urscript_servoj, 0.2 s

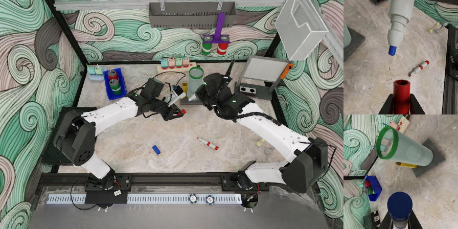R joints 35 75 63 -29 11 73, 329 -106 233, 72 29 -63, -36 -62 -70, 17. L joints -37 92 63 -20 35 7, 271 -20 159, 8 -78 -62, -86 -37 35, 21. Camera -157 2 876, 51 2 -86, 0 -100 -2
servoj([0.6181, 1.3018, 1.1010, -0.4993, 0.1923, 1.2708]) # right
rq_move(209) # right
servoj([-0.6508, 1.6049, 1.0988, -0.3475, 0.6046, 0.1284]) # left
rq_move(200) # left

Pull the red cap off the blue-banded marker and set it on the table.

servoj([0.6148, 1.2964, 1.1069, -0.5081, 0.1945, 1.2660]) # right
rq_move(255) # right
servoj([-0.6502, 1.6096, 1.0838, -0.3691, 0.6125, 0.1291]) # left
rq_move(255) # left
